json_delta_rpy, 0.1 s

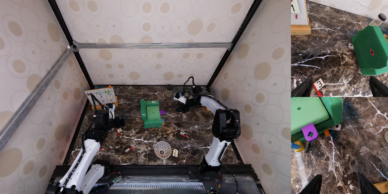R 423 -194 103, 24 60 -77, 92 -39 -2, 60. L 287 228 175, 74 -31 -60, -12 -93 34, 95. Camera -123 63 884, 64 -1 -77, -1 -100 1

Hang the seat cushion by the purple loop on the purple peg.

{"right": {"position": {"x": -2.6, "y": 14.4, "z": -1.3}, "rotation": {"roll": 2.8, "pitch": -0.9, "yaw": 4.6}, "grip": 0.62}}
